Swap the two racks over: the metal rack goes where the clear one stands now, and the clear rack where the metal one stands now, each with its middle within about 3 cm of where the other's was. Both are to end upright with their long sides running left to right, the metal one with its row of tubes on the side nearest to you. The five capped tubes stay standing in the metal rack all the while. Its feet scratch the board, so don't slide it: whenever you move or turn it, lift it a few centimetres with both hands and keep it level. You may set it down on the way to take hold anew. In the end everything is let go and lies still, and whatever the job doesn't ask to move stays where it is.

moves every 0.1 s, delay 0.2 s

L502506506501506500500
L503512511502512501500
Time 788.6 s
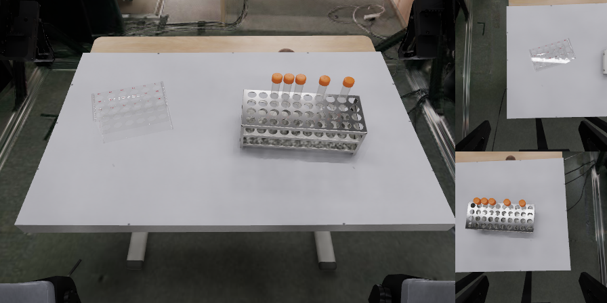C555 R571567335499587549600501501095 L436567334501587549600500499095

L507522521505522501500
L509526530508530502500
L511528537511536502500
L513527541513539502500
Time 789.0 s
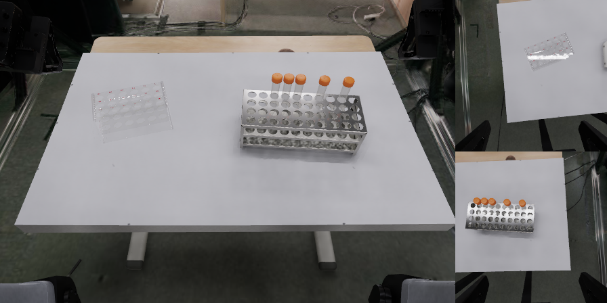C555 R571567335499587549600501501095 L437574337506588547599500487095

L513526542514541502500
L514526542515542502500
L514526541515542502500
L515527539515543502500
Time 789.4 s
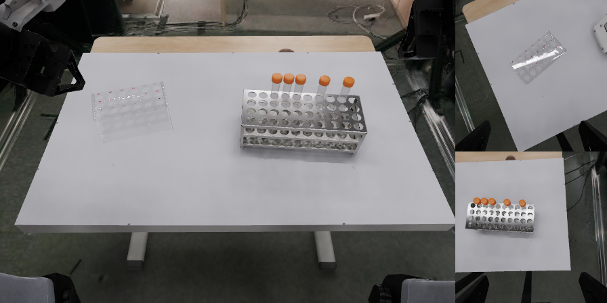C555 R571567335499587549600501501095 L440586346522586546589502454095

L515527538515542501500
L514528536514542500500
L514531536513541499500
L513533536512540498500
